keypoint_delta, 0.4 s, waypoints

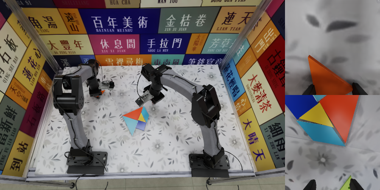R 57 820 445, -14 99 -6, -62 -4 79, 49. L -273 893 532, 0 100 1, 20 1 -98, 49. Camera 906, 1 86 51, 100 -1 0

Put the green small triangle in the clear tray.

R515518556502499507539504518 L500500500499500506501500494
